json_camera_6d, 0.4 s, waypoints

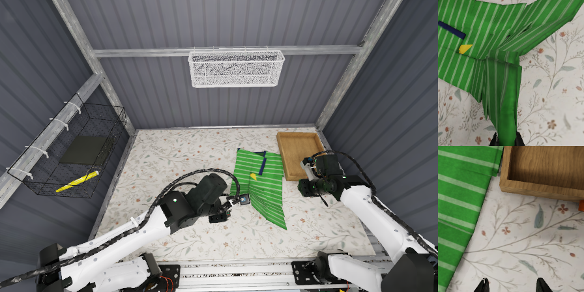R 355 174 751, -4 26 97, 99 -8 6, 36. L 39 199 622, 58 20 79, 16 92 -35, 12. Camera 794, -1 -64 -77
{"right": {"position": [0.355, 0.174, 0.751], "rotation": [-0.097, -0.963, 0.251, 0.995, -0.085, 0.060], "gripper": 0.036}, "left": {"position": [0.039, 0.199, 0.622], "rotation": [0.801, -0.325, -0.503, 0.155, 0.924, -0.350], "gripper": 0.012}}

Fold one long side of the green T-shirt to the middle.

{"right": {"position": [0.355, 0.174, 0.751], "rotation": [-0.097, -0.963, 0.251, 0.995, -0.085, 0.060], "gripper": 0.038}, "left": {"position": [0.011, 0.087, 0.569], "rotation": [0.758, -0.300, -0.579, 0.376, 0.927, 0.011], "gripper": 0.000}}
